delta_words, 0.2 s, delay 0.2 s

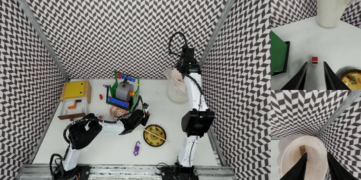R 332 550 654, 44 50 74, 87 -43 -23, 50. L 67 825 457, 53 50 69, 79 -1 -61, 41. Camera 887, -1 78 63, 100 1 0

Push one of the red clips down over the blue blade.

R right 0 open 1 L right 7 down 13 away 11 tipaway 0 close 1
